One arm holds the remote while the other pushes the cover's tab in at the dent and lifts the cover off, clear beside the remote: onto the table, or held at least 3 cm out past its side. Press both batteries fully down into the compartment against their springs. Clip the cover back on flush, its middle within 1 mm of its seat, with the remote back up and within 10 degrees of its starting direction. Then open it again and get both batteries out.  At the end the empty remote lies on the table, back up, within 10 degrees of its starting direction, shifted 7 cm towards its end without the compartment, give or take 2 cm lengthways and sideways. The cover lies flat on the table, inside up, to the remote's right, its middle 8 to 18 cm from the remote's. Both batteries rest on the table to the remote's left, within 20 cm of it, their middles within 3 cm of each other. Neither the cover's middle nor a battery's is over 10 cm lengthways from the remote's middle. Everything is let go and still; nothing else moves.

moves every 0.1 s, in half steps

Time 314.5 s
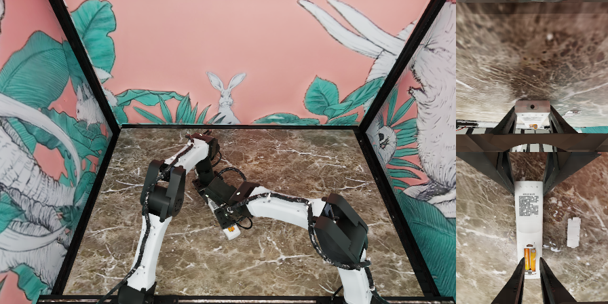C551 R500711346486596526588500548023 L487720367518592465587502549048

R499524509
R498522505
R496518506
R494514506
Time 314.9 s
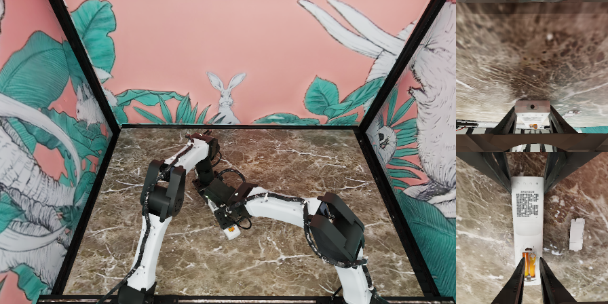C551 R500714346487596525587500548023 L487720367518592465587502549048

R494512506
R496510506
R497508503
R497506503
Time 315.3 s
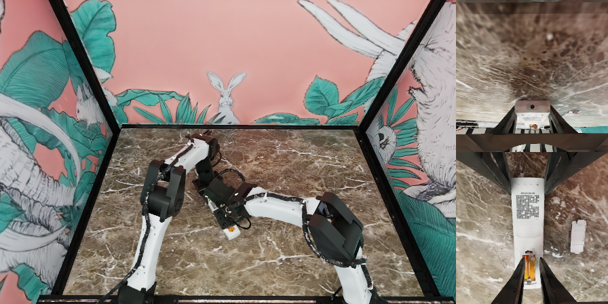C551 R499715347486596525587500549023 L487720367518592465587502549048

R498506501
R500506500
R502508499
R503508497
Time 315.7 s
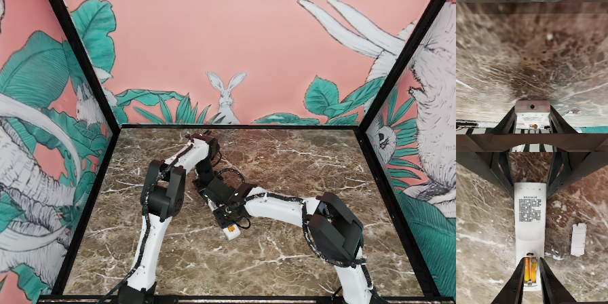C551 R499715347485595526587500550023 L487720367518592465587502549048

R505508496
R505506496
R503504497
hold
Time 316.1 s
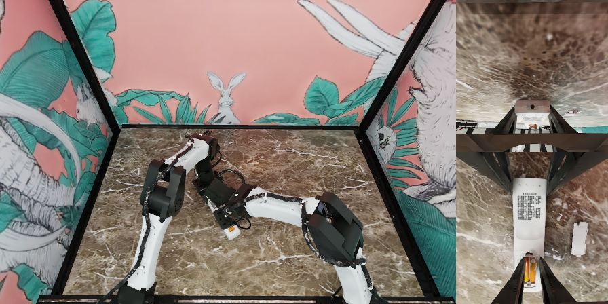C551 R499715347486596525587500550023 L487720367518592465587502549048

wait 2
R500500500500500500495
R500500500500500500495
R500500500500500500490
R500500500500500500491
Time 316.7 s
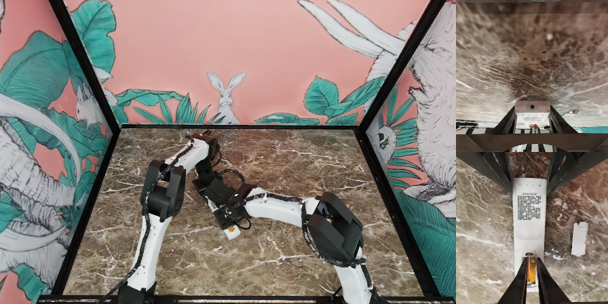C551 R499715347486596525587500550013 L487720367518592465587502549048

R500500500500500500493
R500500500500500500495
R500500500500500500495
R500500500500500500495
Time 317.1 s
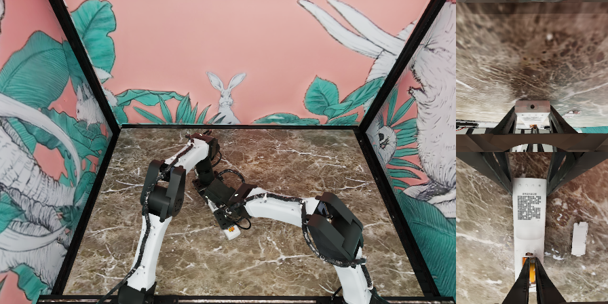C551 R499715347486596525587500550009 L487720367518592465587502549048

R501496502500500500505
R501492502
R499484503
R499478503
R504466494
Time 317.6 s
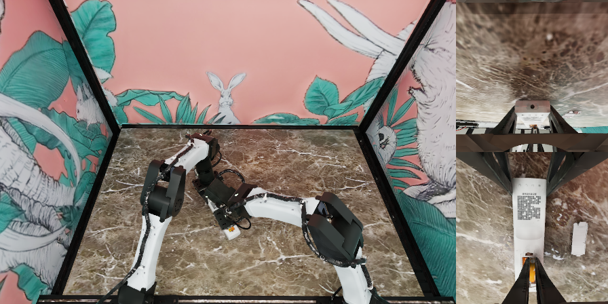C551 R499715347486596525587500550009 L487720367518592465587502549048

R508456487
R508458487
R511458490
R511460490
R511460490
R511460490
R511460490
